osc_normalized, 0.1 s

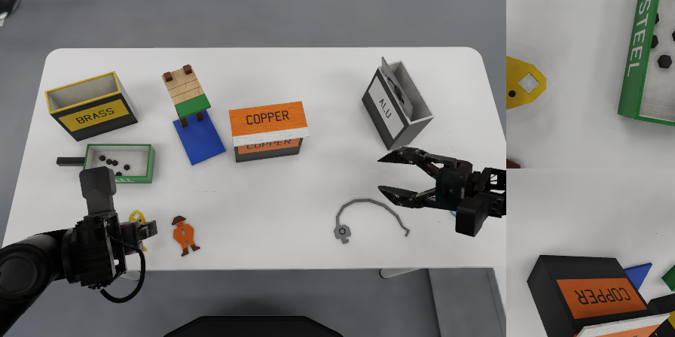R 423 -259 121, 36 76 -54, 71 15 68, 59. L 317 252 55, 34 7 -94, 19 -98 0, 39. Camera 145 8 848, 37 -1 -93, 0 -100 1

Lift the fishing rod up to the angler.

[-0.047, 0.037, -0.055, -0.150, -0.022, 0.144, -0.26, 0.000, 0.000, 0.000, -0.003, 0.000, 0.003, 0.45]
